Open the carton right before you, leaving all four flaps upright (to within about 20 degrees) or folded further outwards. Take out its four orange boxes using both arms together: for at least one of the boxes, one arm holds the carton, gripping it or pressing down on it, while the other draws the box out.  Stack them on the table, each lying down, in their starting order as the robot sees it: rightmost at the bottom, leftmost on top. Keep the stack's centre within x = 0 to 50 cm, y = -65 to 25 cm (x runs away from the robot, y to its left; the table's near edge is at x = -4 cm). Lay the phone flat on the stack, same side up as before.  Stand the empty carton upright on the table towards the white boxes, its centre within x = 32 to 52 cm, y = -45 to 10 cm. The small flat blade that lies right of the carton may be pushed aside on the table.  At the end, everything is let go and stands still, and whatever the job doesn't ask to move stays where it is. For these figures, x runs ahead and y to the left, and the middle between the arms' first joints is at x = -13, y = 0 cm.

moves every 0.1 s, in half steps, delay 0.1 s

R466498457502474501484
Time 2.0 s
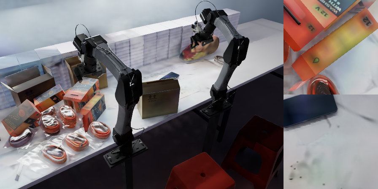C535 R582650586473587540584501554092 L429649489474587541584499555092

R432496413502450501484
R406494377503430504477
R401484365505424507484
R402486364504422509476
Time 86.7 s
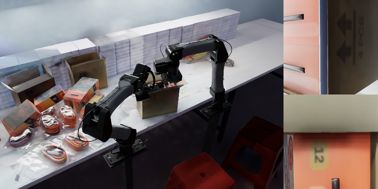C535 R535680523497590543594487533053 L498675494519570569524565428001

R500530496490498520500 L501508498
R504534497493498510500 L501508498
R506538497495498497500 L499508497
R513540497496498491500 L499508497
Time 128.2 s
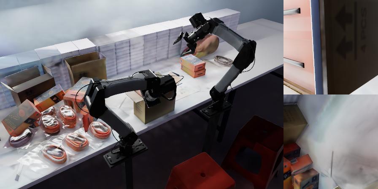C535 R546644564434570526571570491085 L502675484488569571539569439002

R419584382502456449500
R420588380507456447500
R422592376513454448500
R421592378518452448500
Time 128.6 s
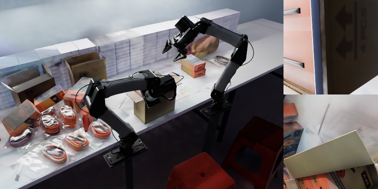C535 R530646539438578507577560519085 L502675484488569571539569439002

R424594377520450448500
R421594378524450449500
R433612400525458452500
R444628421526468455500
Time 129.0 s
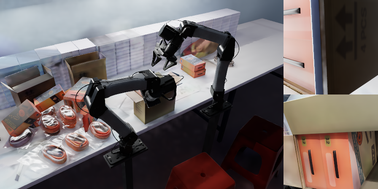C535 R515651515448585495575548546085 L502675484488569571539569439002

R474644464524484454500
R492646489522496457500
R505626507519502463500
R513618509518502464500
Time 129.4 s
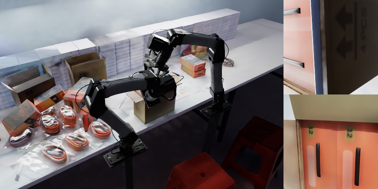C535 R507661506456590495573539555085 L502675484488569571539569439002

R518606509516502465500
R522600509515500467500
R522594509515500467500
R524592510513500466500
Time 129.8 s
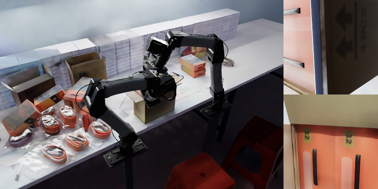C535 R506664506457590496574538556085 L502675484488569571539569439002

R524590510513502466500
R524590510512502468500
R523578507512500472500
R518550505507500481500
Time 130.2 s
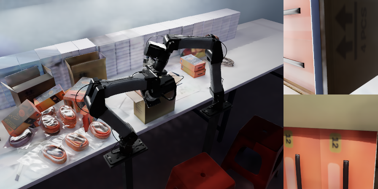C535 R507671507464593499577530557085 L502675484488569571539569439002

R510520503505500491500
R505506503
R502504501
hold
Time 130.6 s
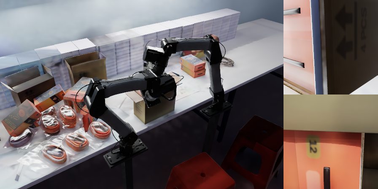C535 R509675508469595502578524557085 L502675484488569571539569439002

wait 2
R499516497501498498500
R497532496502498496500
R496538495
R495534497
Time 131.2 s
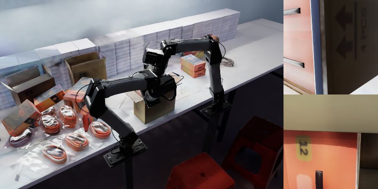C535 R509678507472596502579522558085 L502675484488569571539569439002

R498532499501498498500
R502530501502498496500
R513542505501500489500
R524556510503500481500
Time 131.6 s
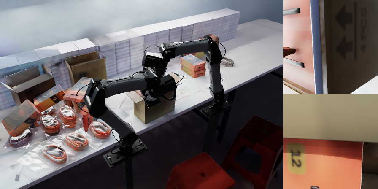C535 R509682507471596502578522558085 L502675484488569571539569439002

R539558525507500477500
R551560536508502475500
R550554535507502477500
R553550537509500473486
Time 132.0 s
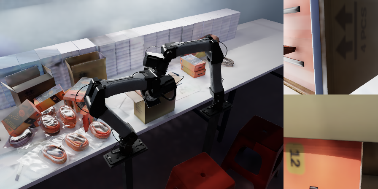C535 R510682507469595502578524558086 L502675484488569571539569439002

R551548536510500472486
R551546536509500473481
R546544533507498477487
R532540525508498480483
